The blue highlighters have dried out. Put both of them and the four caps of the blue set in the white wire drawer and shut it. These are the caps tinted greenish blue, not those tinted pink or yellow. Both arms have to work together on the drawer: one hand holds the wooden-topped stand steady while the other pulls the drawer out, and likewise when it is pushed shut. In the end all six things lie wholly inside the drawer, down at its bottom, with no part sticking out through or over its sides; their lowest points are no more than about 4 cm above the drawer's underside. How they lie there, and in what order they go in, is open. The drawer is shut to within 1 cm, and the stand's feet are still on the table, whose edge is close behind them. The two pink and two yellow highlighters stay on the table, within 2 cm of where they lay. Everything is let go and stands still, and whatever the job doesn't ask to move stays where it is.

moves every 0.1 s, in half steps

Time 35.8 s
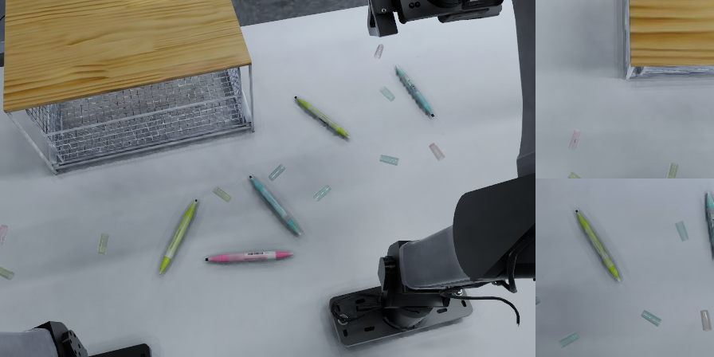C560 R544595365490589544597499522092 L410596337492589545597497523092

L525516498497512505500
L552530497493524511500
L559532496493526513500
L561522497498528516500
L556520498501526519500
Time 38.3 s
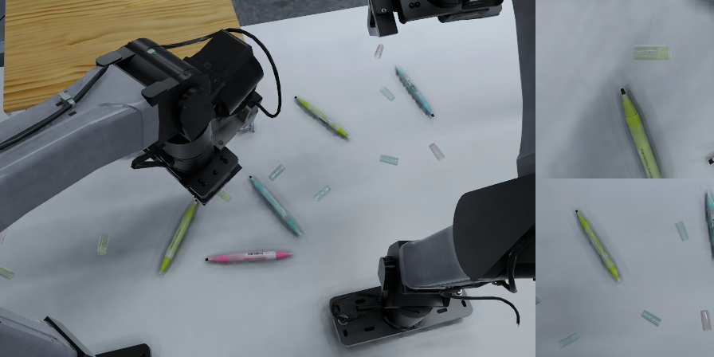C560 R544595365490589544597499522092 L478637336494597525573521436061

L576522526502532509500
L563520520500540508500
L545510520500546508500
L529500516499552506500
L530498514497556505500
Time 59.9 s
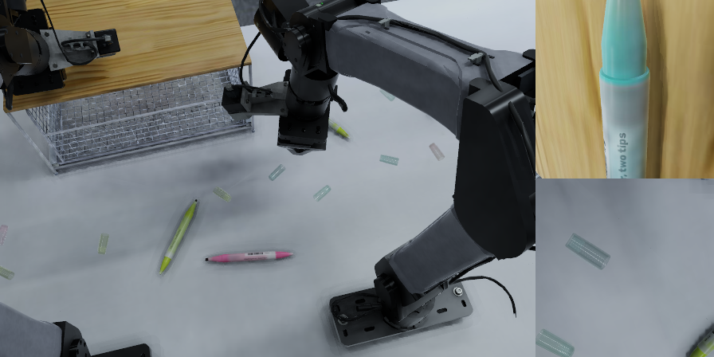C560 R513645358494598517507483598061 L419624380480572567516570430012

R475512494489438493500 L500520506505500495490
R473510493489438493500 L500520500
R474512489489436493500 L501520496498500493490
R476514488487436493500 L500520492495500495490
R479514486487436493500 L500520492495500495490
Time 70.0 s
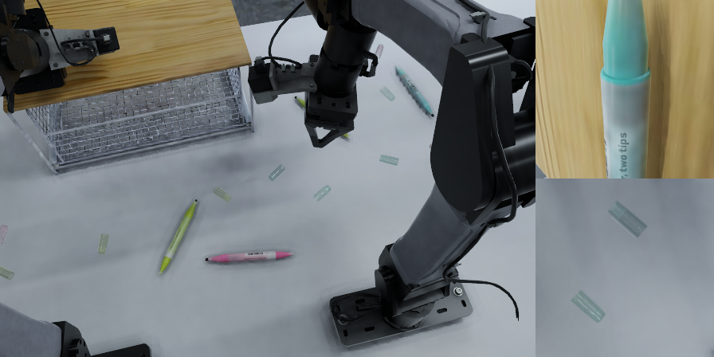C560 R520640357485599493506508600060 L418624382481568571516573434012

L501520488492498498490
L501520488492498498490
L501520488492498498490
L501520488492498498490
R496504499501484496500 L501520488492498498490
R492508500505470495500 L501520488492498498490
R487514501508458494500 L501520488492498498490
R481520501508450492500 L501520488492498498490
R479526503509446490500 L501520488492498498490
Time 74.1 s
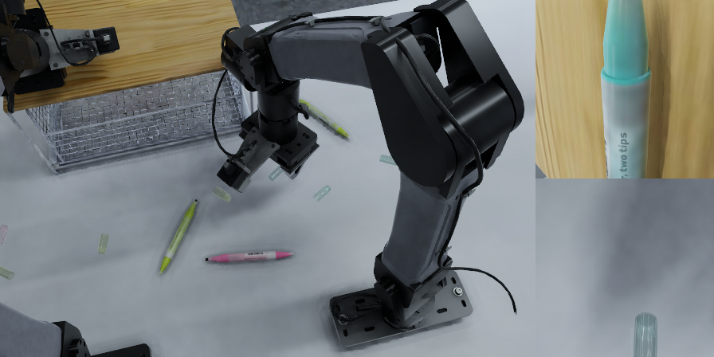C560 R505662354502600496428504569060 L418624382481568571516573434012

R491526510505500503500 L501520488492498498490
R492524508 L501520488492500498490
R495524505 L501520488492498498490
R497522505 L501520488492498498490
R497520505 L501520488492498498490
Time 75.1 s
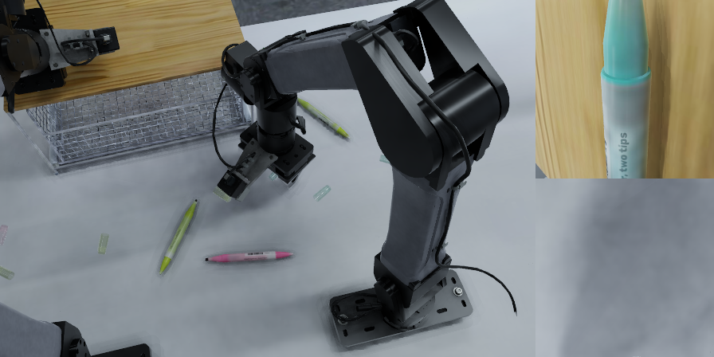C560 R504669354501600498427503569060 L418624382481568571516573434012

R499502506 L501518490492498498490
R499502506 L501516490492500498490
R499502506 L502518490492500498490
R499502506 L502518490492500498490
R499502506 L501518490492500498490
R499502504 L501518490492500498490
R499502504 L502518490492500498490
L502518490492500498490
L501516490492500498490
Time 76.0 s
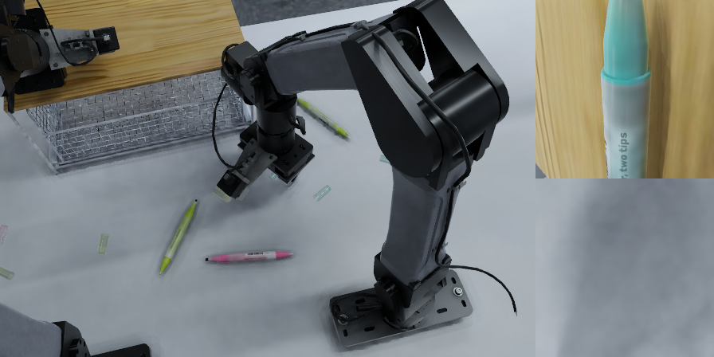C560 R504669354501600498427502569060 L418624382481568571516573434012

L501516490492500498490
R497500505 L501518490492500498490
R496500507501502502500 L502518490492500498490
R496498507 L502516490492500498490
R496496507 L502516490492500498490
R495496505501500502460 L502516490492500498490
R495496505501500502460 L502516490492500498490
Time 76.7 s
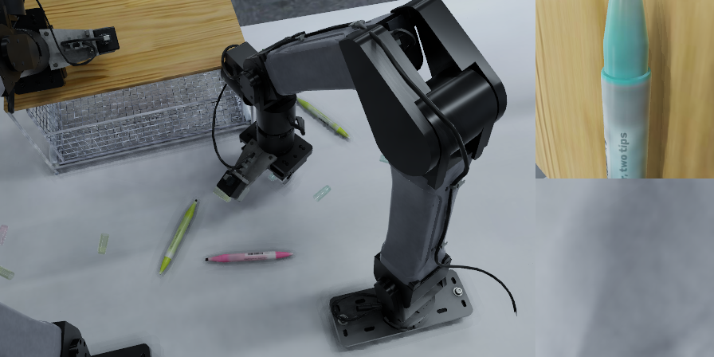C560 R504670354501600498427502569031 L418624382481568571516573434012

R495496505501500502460 L502516490492500498490
R495496505501500502479 L502516490492500498490
R495496505501500502487 L502516490492500498490
R497496505501500502487 L502516490492500498490
R497496505501500502487 L502516490492500498490
R497496505 L502516490492500498490
R497496505 L502516490492500498490
R497496503 L502516490492500498490
R497496503 L502516490492500498490
R497496503 L502516490492500498490
R497496503 L502516490492500498490
R497496503 L502516490492500498490
R497496503 L502516490492500498490
R497496503 L502516490492500498490
R497496503 L502516490492500498490
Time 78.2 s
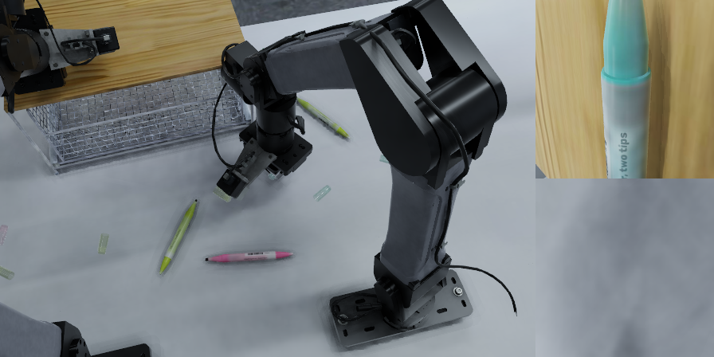C560 R504669355501600499427502569015 L418624382481568571516573434012

L502516490492500498490
L502516490492500498490
L502516490492500498490
L502516490492500498490
R513474483501514502490 L502516490492500498490
R525450465505526503490 L502516490492500498490
R545440443503536503490 L502516490492500498490
R566448420496540499490 L502516490492500498490
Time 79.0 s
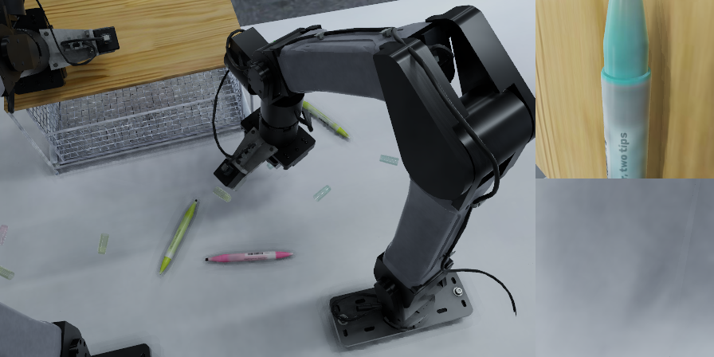C560 R504661355494600508433490574015 L418624382481568571516573434012

R578472404484540492490 L502516490492500498490
R587498394477542486490 L502516490492500498490
R590510389475544485490 L502516490492500498490
R584514396477540486490 L502516490492500498490
R579522402480544489490 L502516490492500498490
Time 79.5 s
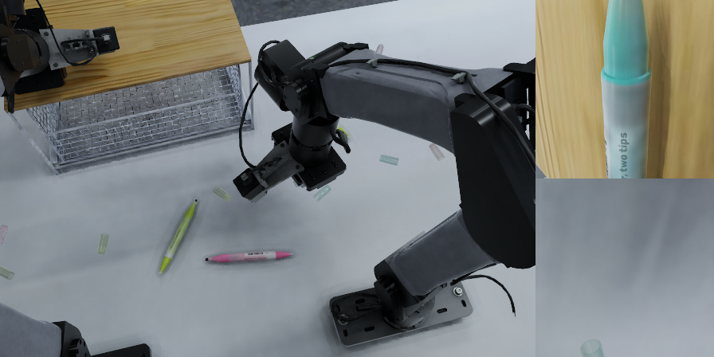C560 R515657343496600506451493587015 L418624382481568571516573434012

R570528411484544492490 L502516490492500498490
R564532417484542492490 L502516490492500498490
R551536430485534492490 L502516490492500498490
R539538444487528493490 L502516490492500498490
R536540449487524493490 L502516490492500498490
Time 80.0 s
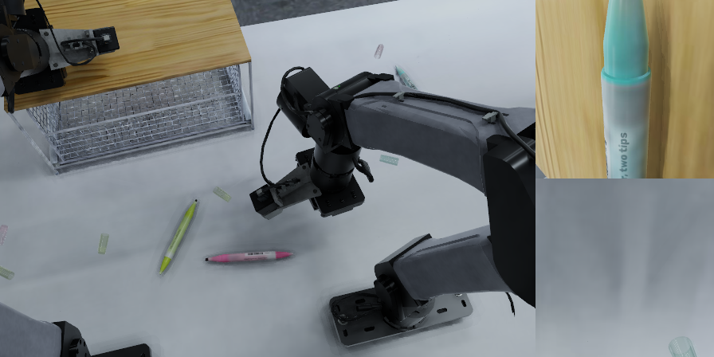C560 R523662335498600502467497594015 L418624382481568571516573434012

R529534460491520496490 L502516490492500498490
R522524471495516497490 L502516490492500498490
R517524473495512497490 L502516490492500498490
R517526475495510497490 L502516490492500498490
R517530473493508496490 L502516490492500498490
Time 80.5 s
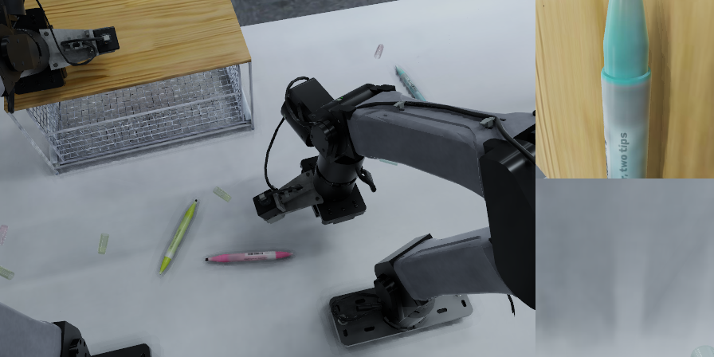C560 R524665334498600503472497596015 L418624382481568571516573434012

R518530471491508496490 L502516490492500498490
R518528471491506496490 L502516490492500498490
R518528471491506494490 L502516490492500498490
R518526470489506493517 L502516490492500498490
R519524468489506493517 L502516490492500498490
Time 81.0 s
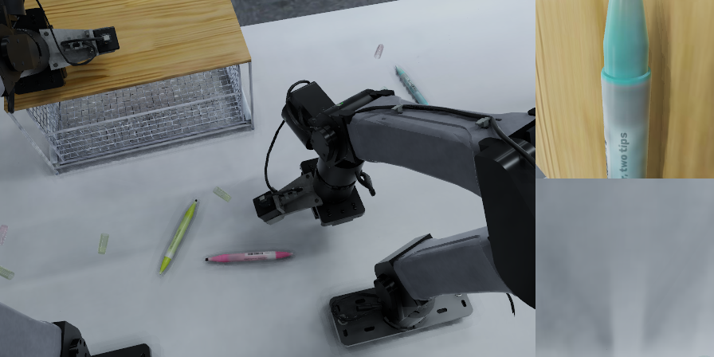C560 R523666334497600504472495596023 L418624382481568571516573434012

R519522468489506493514 L502516490492500498490
R521520466489506493500 L502516490492500498490
R521520466487506493500 L502516490492500498490
R521520466487506493500 L502516490492500498490
R518514471489504493500 L502516490492500498490
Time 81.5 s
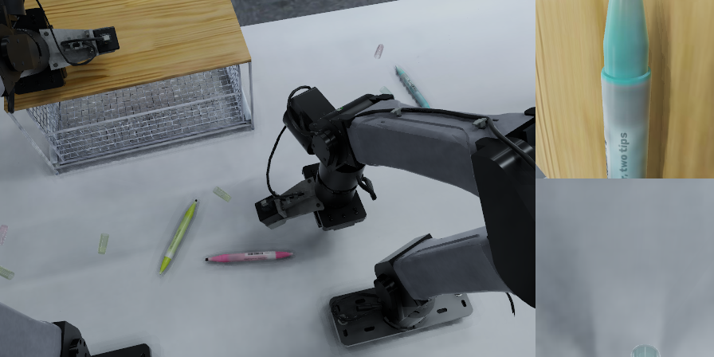C560 R525668332498600502473497596030 L418624382481568571516573434012

R511508480493504496500 L502516490492500498490
R508504485495502497500 L502516490492500498490
R507502489 L502516490492500498490
R504500491 L502516490492500498490
R504500493 L502516490492500498490
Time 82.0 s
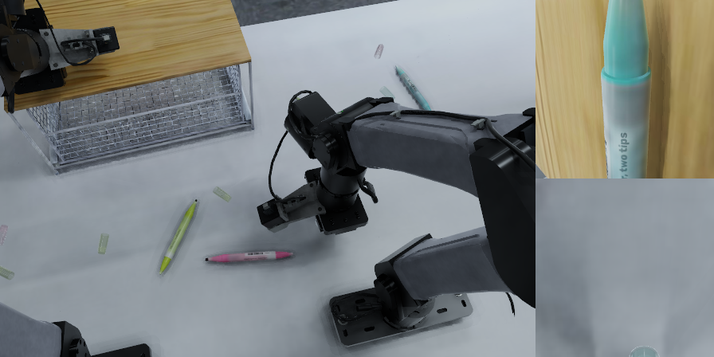C560 R526669331500600500475499597030 L418624382481568571516573434012

R503500495 L502516490492500498490
L502516490492500498490
L502516490492500498490
L502516490492500498490
L502516490492500498490
L502516490492500498490
R493468504504500501500 L502516490492500498490
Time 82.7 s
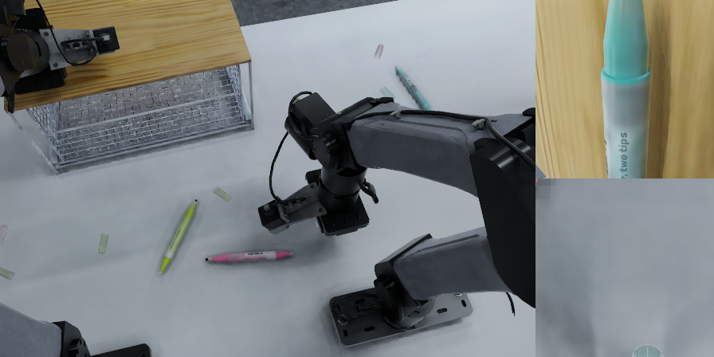C560 R526669330500600499475501597030 L418624382481568571516573434012

R485436509506500501500 L502516490492500498490
R452410533523500508500 L502516490492500498490
R417396557537500516500 L502516490492500498490
R413412558542502515510 L502516490492500498490
R422428556540508512510 L502516490492500498490
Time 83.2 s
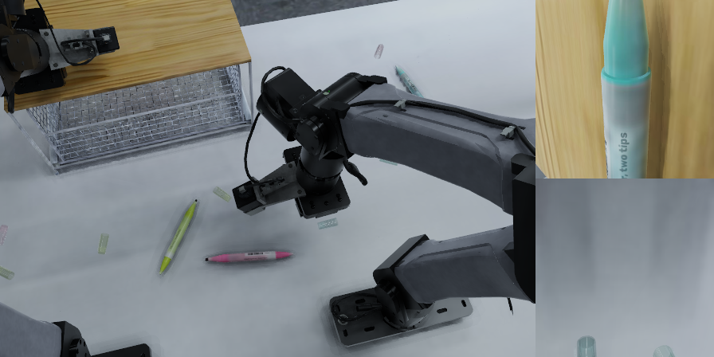C560 R515656334494599510472488595036 L418624382481568571516573434012

R427436558541510510506 L502516490492500498490
R445448554535510509500 L502516490492500498490
R433450559536510511500 L502516490492500498490
R424452563541510510500 L502516490492500498490
R404446568546506514500 L502516490492500498490
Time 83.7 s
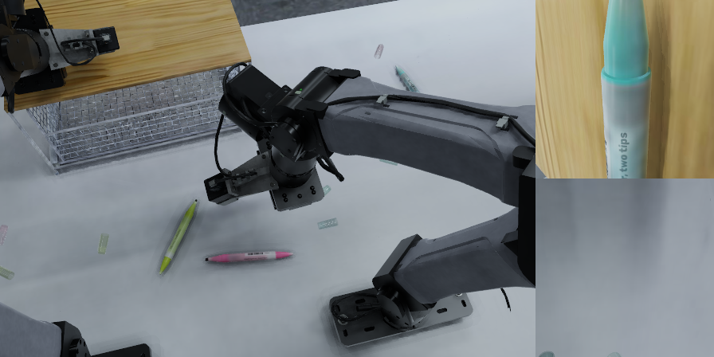C560 R506650338494597523472476593039 L418624382481568571516573434012

R417450566542508515500 L502516490492500498490
R417448567543510517500 L502516490492500498490
R410446568545510518500 L502516490492500498490
R393440570549508519500 L502516490492500498490
R410444562543508519500 L502516490492500498490
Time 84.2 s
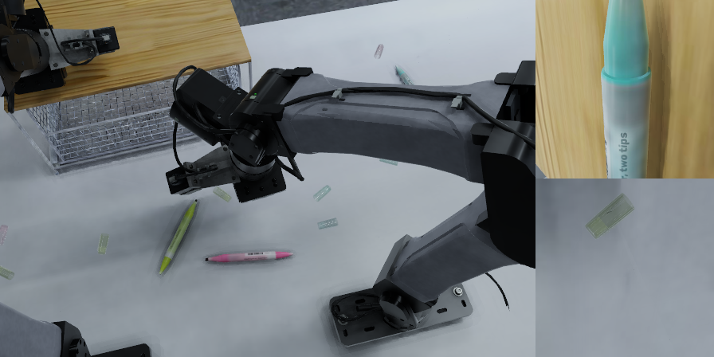C560 R493647343493592538472461588039 L418624382481568571516573434012

R409444564544508522500 L502516490492500498490
R405444565546508522500 L502516490492500498490
R388442566550506523500 L502516490492500498490
R405444558544508524500 L502516490492500498490
R403444558545508526500 L502516490492500498490
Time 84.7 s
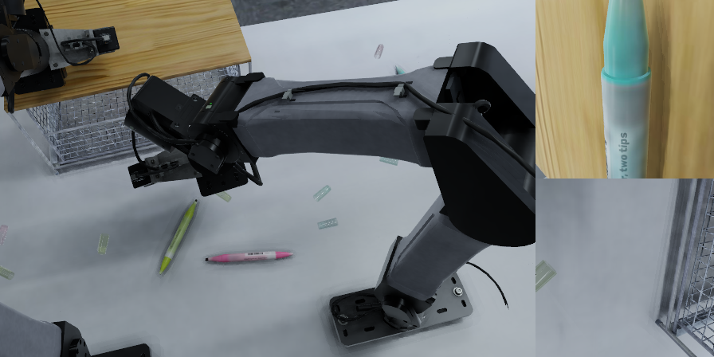C560 R480645349490584553472447580039 L418624382481568571516573434012

R403442558545508526500 L502516490492500498490
R394444558545508526500 L502516490492500498490
R401444555543508527500 L502516490492500498490
R418450555537508526500 L502516490492500498490
R432456555531508524500 L502516490492500498490
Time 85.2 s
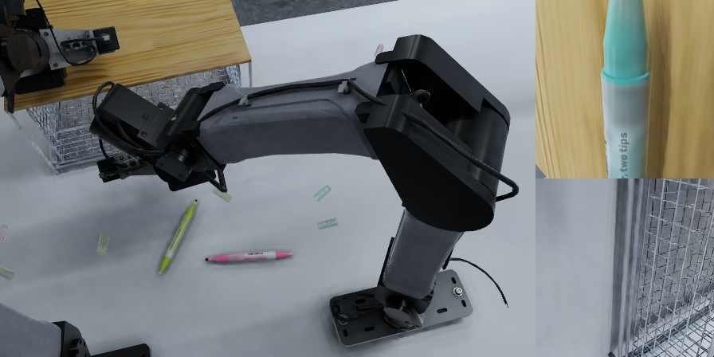C560 R469644354487576564474435572039 L418624382481568571516573434012

R442460551528506521500 L502516490492500498490
R446462548524504520500 L502516490492500498490
R453460548524504520500 L502516490492500498490
R453460546522504518500 L502516490492500498490
R454460544522504518500 L502516490492500498490
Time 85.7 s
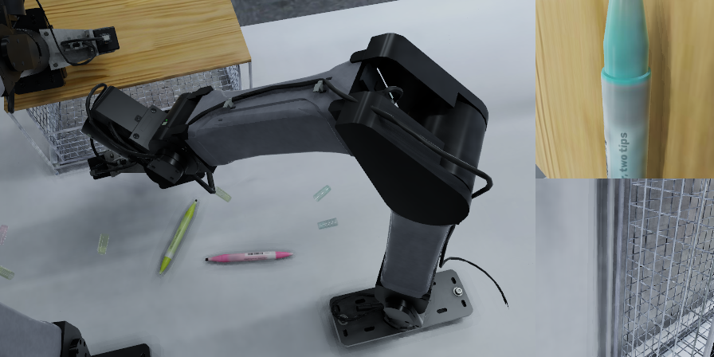C560 R465646356485573566476432569039 L418624382481568571516573434012

R457462547523504516500 L502516490492500498490
R461460546521506516500 L502516490492500498490
R464458543521506516500 L502516490492500498490
R469456540520506518500 L502516490492500498490
R472454536518506517500 L502516490492500498490
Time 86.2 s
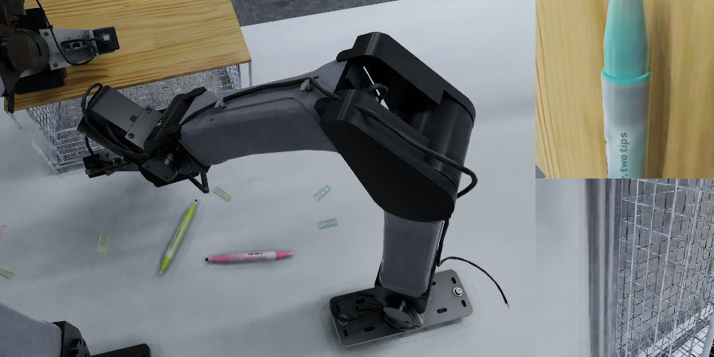C560 R462647358484572567476431568039 L418624382481568571516573434012

R475456535519506515500 L502516490492500498490
R475458535519506515500 L502516490492500498490
R476462531517506515500 L502516490492500498490
R480472522512504511500 L502516490492500498490
R488484514506502508500 L502516490492500498490
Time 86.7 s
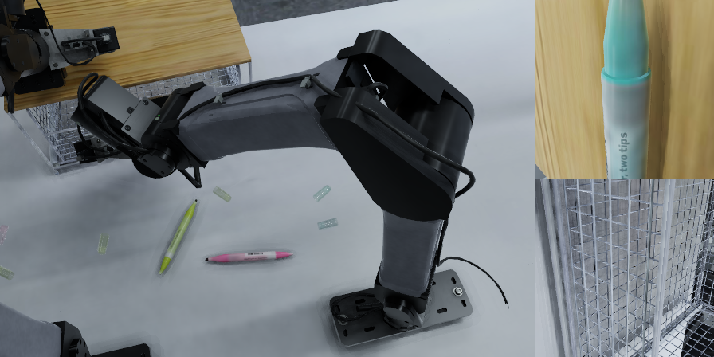C560 R460642362482566573482425564039 L418624382481568571516573434012

R495492505 L502516490492500498490
R498498501 L502516490492500498490
L502516490492500498490
L502516490492500498490
L501516490492500498490
L502516490492500498490
L502516490492500498490
L502516490492500498490
L502516490492500498490
L502516490492500498490
L502516490492500498490
L502516490492500498490
L502516490492500498490
L502516490492500498490
L502516490492500498490
L502516490492500498490
L502516490492500498490
R497514514 L502516490492500498490
R493524527499498498500 L502516490492500498490
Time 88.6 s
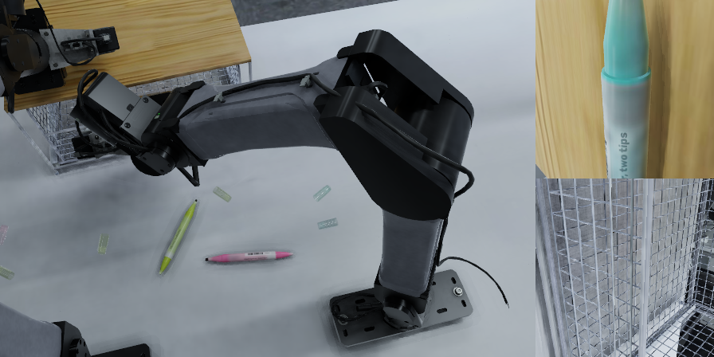C560 R460642363482565574482424563039 L418624382481568571516573434012

R489530534 L502516490492500498490
R484524531 L502516490492500498490
R478514523 L502516490492500498490
R477508519502496507500 L502516490492500498490
R477506519502496507500 L502516490492500498490
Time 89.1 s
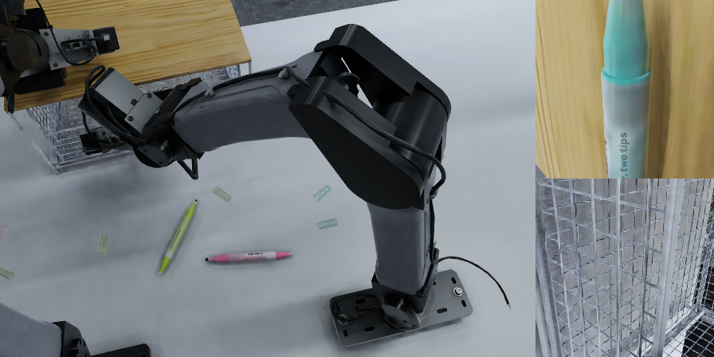C560 R459647368484566573480425563039 L418624382481568571516573434012

R481510518500498506500 L502516490492500498490
R481508516500498506500 L502516490492500498490
R481508516500498506500 L502516490492500498490
R482508514500496506500 L502516490492500498490
R485506511500496506500 L502516490492500498490
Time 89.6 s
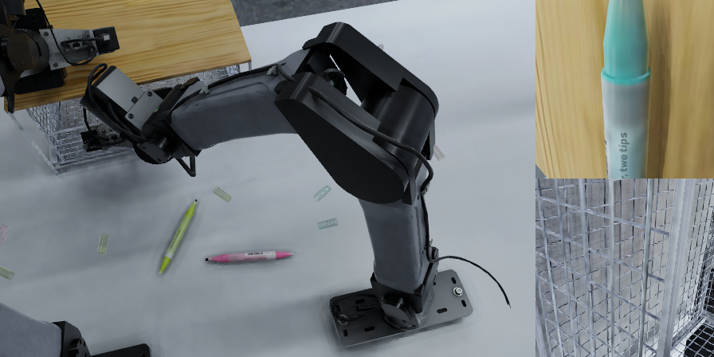C560 R458649371484566573481425563039 L418624382481568571516573434012

R486502507500498506500 L502516490492500498490
R487500503 L502516490492500498490
R487500501 L502516490492500498490
R487500501 L502516490492500498490
R487500501 L502516490492500498490
R489500501 L502516490492500498490
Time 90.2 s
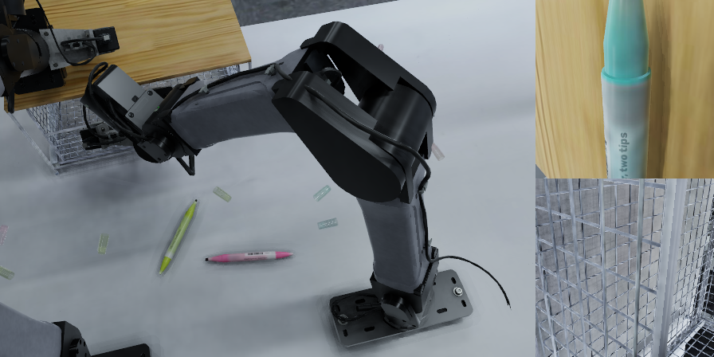C560 R457649372483566573481425563039 L418624382481568571516573434012

R492500500 L502516490492500498490
R496500501 L502516490492500498490
L502516490492500498490
L502516490492500498490
L502516490492500498490
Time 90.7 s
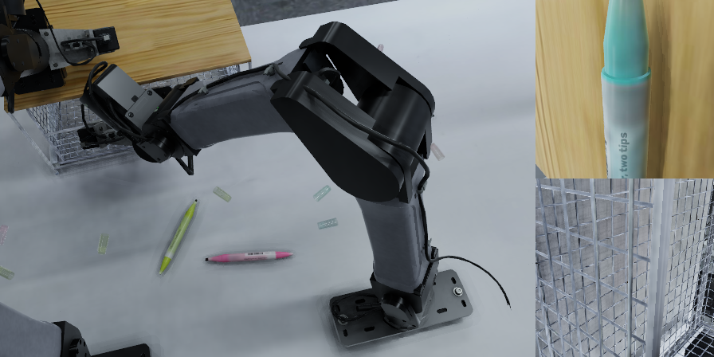C560 R456649372481565573482424563039 L418624382481568571516573434012

L502516490492500498490
R502502499500500498469 L502516490492500498490
R502502499500500498469 L502516490492500498490
R502500500500500498484 L502516490492500498490
R502498500502500500485 L502516490492500498490
R502498500502500500485 L502516490492500498490
R502498500502500500485 L502516490492500498490
R508498477 L502516490492500498490
R514498452 L502516490492500498490
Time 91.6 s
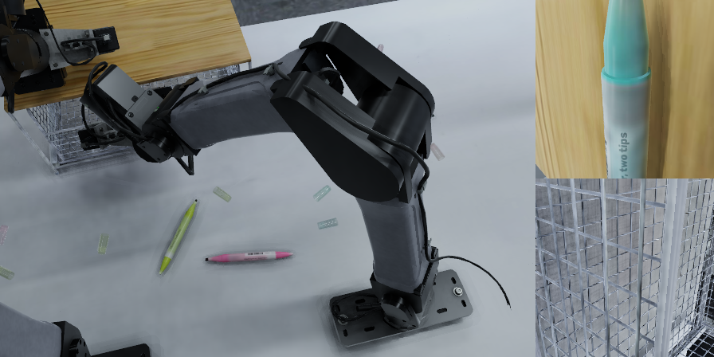C560 R457649372481566573482425563025 L418624382481568571516573434012

R522498429 L502516490492500498490
R531498413 L502516490492500498490
R532498405 L502516490492500498490
R532498405 L502516490492500498490
R533496403 L502516490492500498490
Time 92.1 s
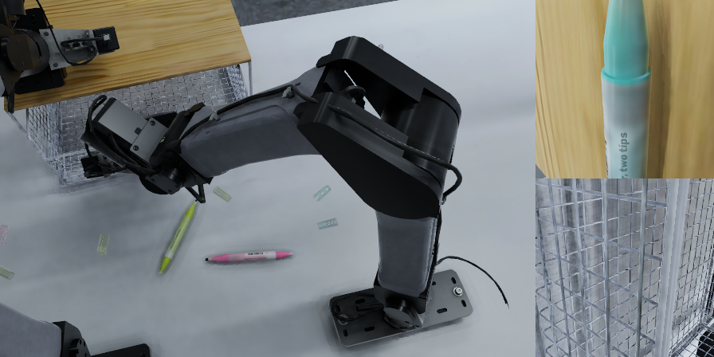C560 R460649359481566572481425563025 L418624382481568571516573434012

R532496405 L502516490492500498490
R527496428 L502516490492500498490
R527496437 L502516490492500498490
R525494442 L502516490492500498490
R526494440 L502516490492500498490
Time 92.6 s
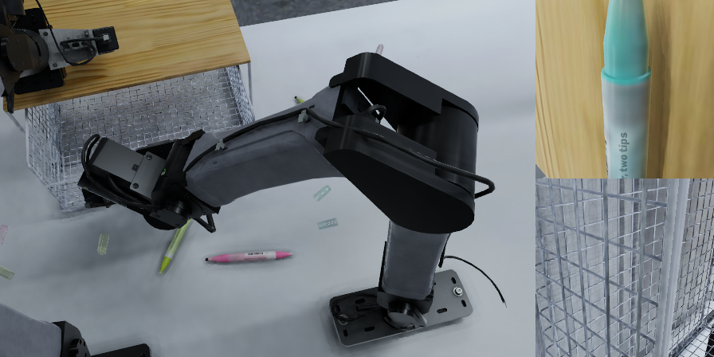C560 R463649347481566572481425564024 L418624382481568571517573434012

R523494450 L502516490492500498490
R522494456 L502516490492500498490
R520494462 L504516491492500498490
R522494462 L504516491492500498490
R522492464 L504516491492500498490
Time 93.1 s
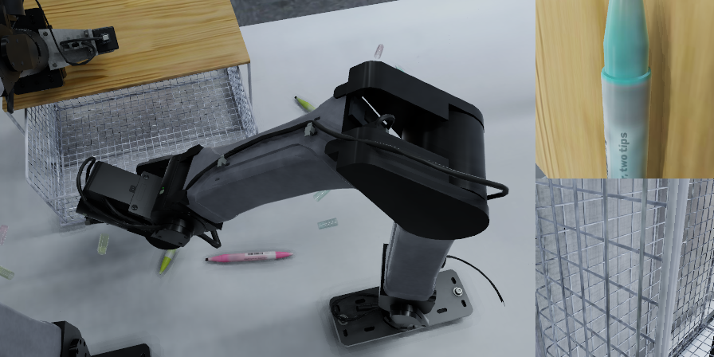C560 R464649342482567572482425564024 L418624382481568571517573434012

R521492466 L504516491492500498490
R521492468 L504516491492500498490
R520492470 L504516491492500498490
R519492476 L504516491492500498490
R517492482 L504516491492500498490
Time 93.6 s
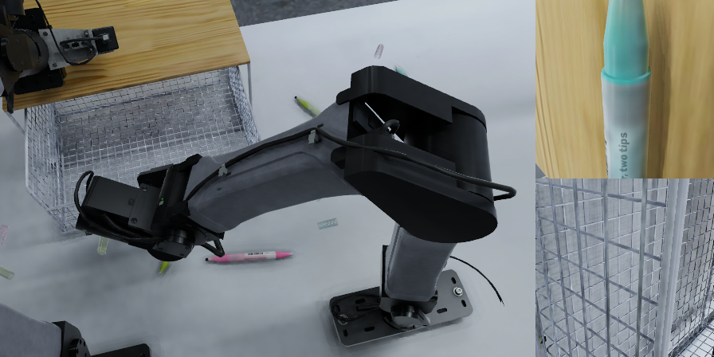C560 R465649338482567572482426564024 L418624382481568571517573434012

R516492486 L504516491492500498490
R516492486 L504516491492500498490
R516492486 L504516491492500498490
R516492486 L504516491492500498490
R516492486 L504516491492500498490
R516492487 L504516491492500498490
R516492487506502500514 L504516491492500498490
R516492487504502499513 L504516491492500498490
R516492487504502499511 L504516491492500498490
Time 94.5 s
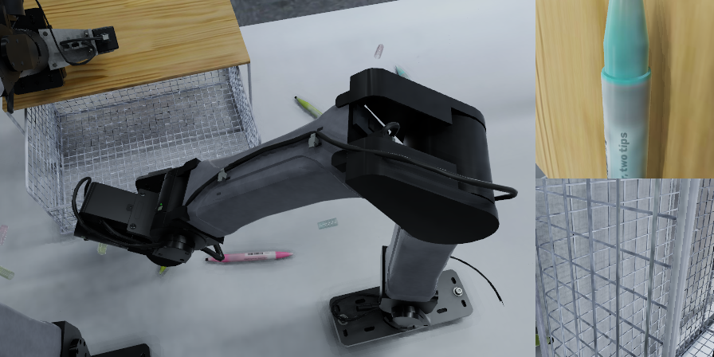C560 R464649336480567572481425564036 L418624382481568571517573434012

R519492497504504499500 L504516491492500498490
R522492504505504497500 L504516491492500498490
R517492504 L504516491492500498490
R519476482 L504516491492500498490
R525462459 L504516491492500498490
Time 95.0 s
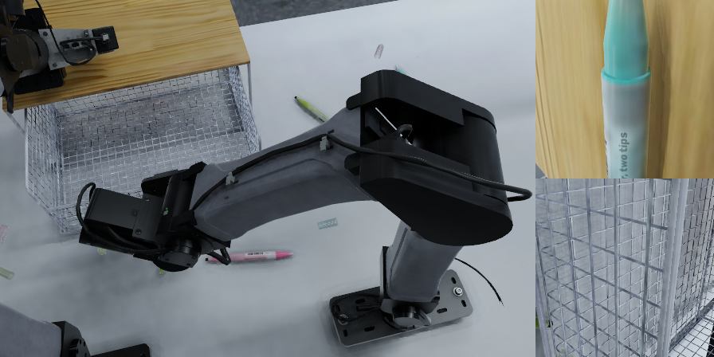C560 R467648335482565574482424562036 L418624382481568571517573434012

R521464460 L504516491492500498490
R540466473495508505500 L504516491492500498490
R562470493487516509500 L504516491492500498490
R580470496484518514500 L504516491492500498490
R593482499480518513500 L504516491492500498490
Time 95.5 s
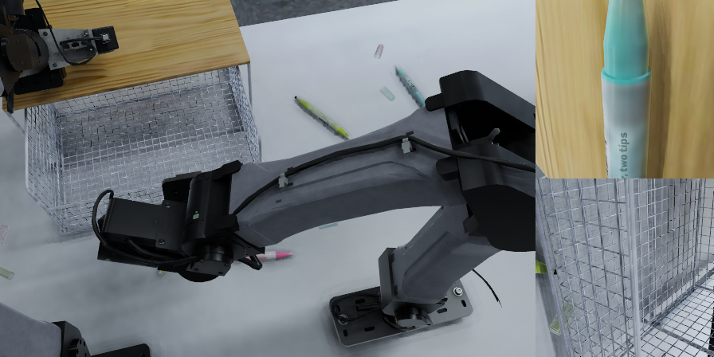C560 R476639330479565573491424565036 L418624382481568571517573434012

R596498498475518510500 L504516491492500498490
R597508502471520509500 L504516491492500498490
R568514499474514504500 L504516491492500498490
R567516503474512506508 L504516491492500498490
R568516507472512505508 L504516491492500498490
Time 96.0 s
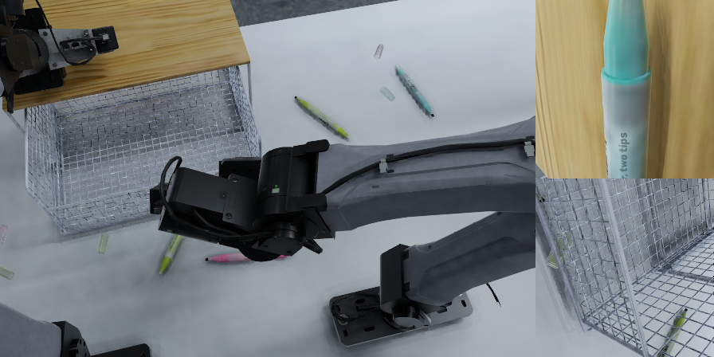C560 R493636332482570569506431572041 L418624382481568571517573434012

R583514513469514509500 L504516491492500498490
R559510505474508506500 L504516491492500498490
R553514509474506504500 L504516491492500498490
R553520518471506501500 L504516491492500498490
R567520529469510500500 L504516491492502498490
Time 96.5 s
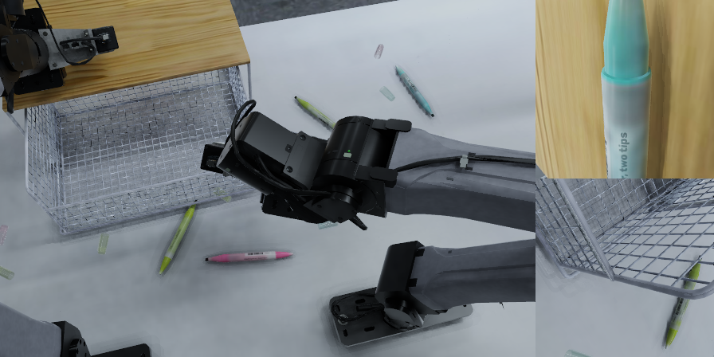C560 R509635339487576564525440576043 L418624382481568571517573434012

R544514515473500501500 L504516491492500498490
R533514515472496503500 L504516491492500498490
R533516523472496505500 L504516491492502498490
R544512538469502509500 L504516491492502498490
R522506526477494511500 L504516491492500498490
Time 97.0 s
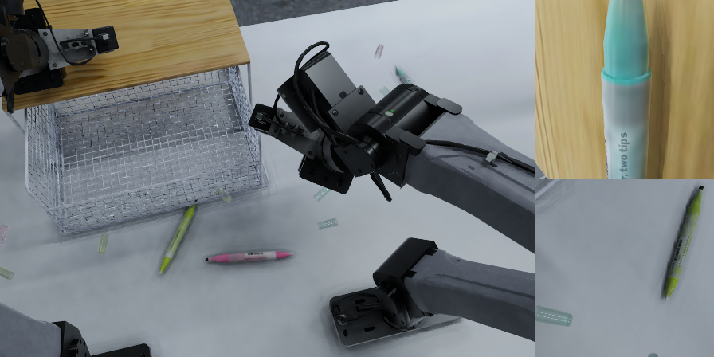C560 R524637347496584555539451578043 L418624382481568571517573434012

R513500530478492515500 L505494489492500498490
R513494538477492517500 L505474489492502498490
R527490554477500519500 L505452487492502498490
R509488544483494518500 L504450493
R506494543483492518500 L514440487496502499490
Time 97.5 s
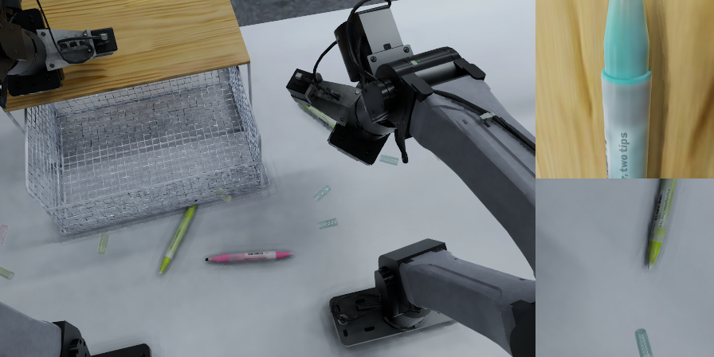C560 R534638354498590544549462579043 L419625378482575564518566427012

R512496551482494520500 L523430481497500497490
R527496565480502522500 L533418475495500497490
R516496551485498519500 L528418488
R511498552486496521500 L536424489504500499490
R514502557486500521500 L538436479502500499490
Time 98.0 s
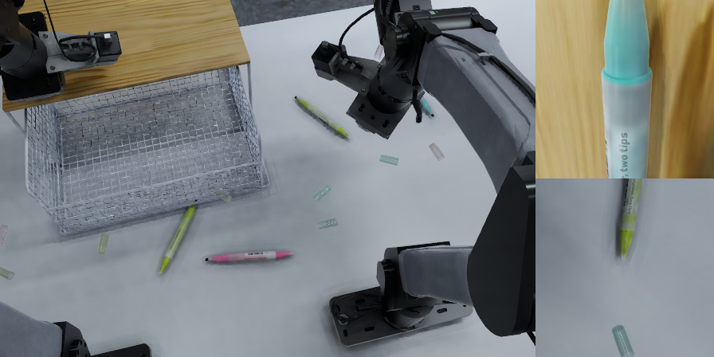C560 R542639363497594535558474577043 L423624369486586549521551417012

R527508571484506523500 L544440472499500498490
R515506555489502520500 L534434488507498498490
R512510557489504520500 L535440484507498498490
R515512562489506520500 L539452475505498497490
R528518577487512519500 L550462467501498496490
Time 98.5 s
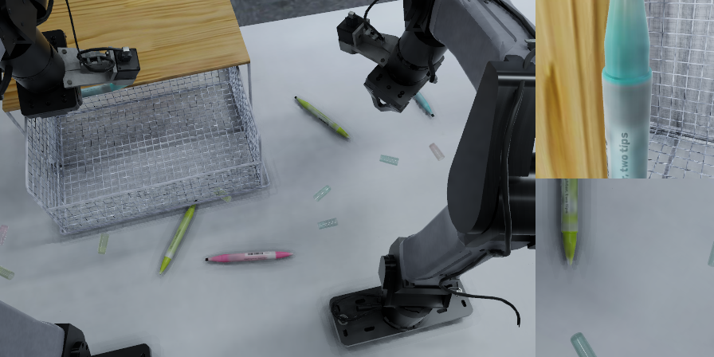C560 R550641375496596527567483572043 L431627359490593534522536409012

R518518560489510518500 L538454481509498498490
R516520560489512518500 L536460474511496499490
R515522562489514518500 L533468469511496499490
R520526569489518518500 L538472464511498499490
R518530558489518518500 L534468473513498499490
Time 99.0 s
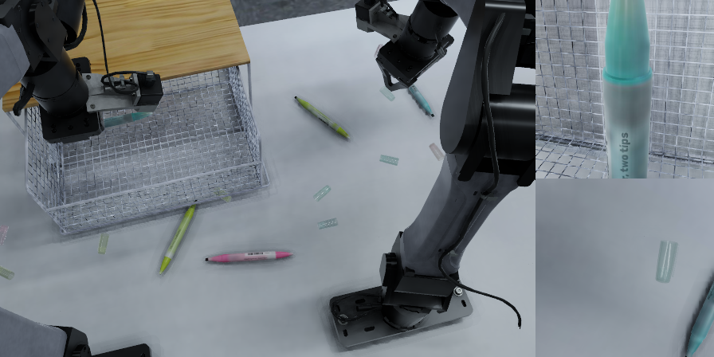C560 R557645387497598522575487565043 L439631349492597522523523406012

R511528544489516518500 L527464484516498500490
R507524537489514518500 L520462493519498499490
R506522533489514518500 L517462496521498499490
R503522528490512516500 L516460502521498499490
R501522521490510516500 L516460508523500500490
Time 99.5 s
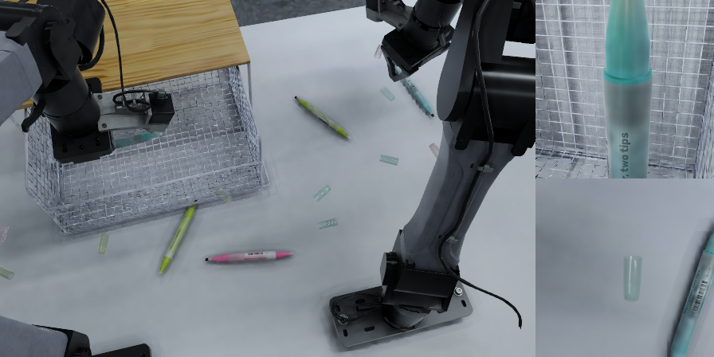C560 R560648394497598519581491558043 L442634343492598516525518405012

R499522518490508516500 L514460512523500500490
R502522517490508516500 L514460512523500500490
R502522517490508514500 L514458512523500498490
R502522517492508515500 L514458512523502498490
R497520512492504515500 L511456515525502498490
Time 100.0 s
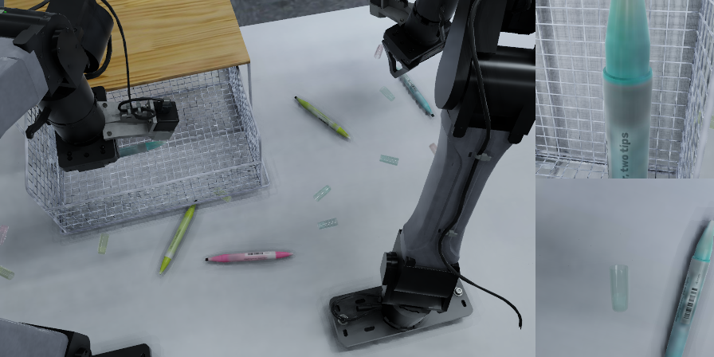C560 R561649396497599516584493554043 L443635340492599514526515405012

R496520507492502515500 L509454521525502498490
R495518505495500513500 L508454525527502499490
R495516505495500513500 L508454527527502499490
R495516505495500513500 L508454527527502499490
R495516505495500513500 L510452527527502499490
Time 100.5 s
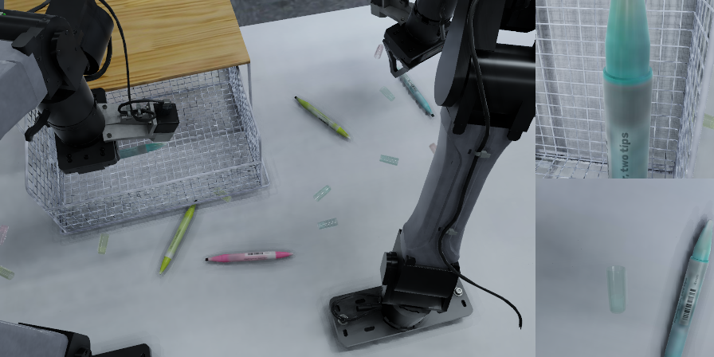C560 R562650397497599515585495553043 L444634339493599515525516405012

R493516502497500514500 L508456527525502500490
R491510502497498512500 L505466528521502499490
R489502501500498508500 L501478527515500500490
R493500502 L502484523510500501490
L500490516506500500490
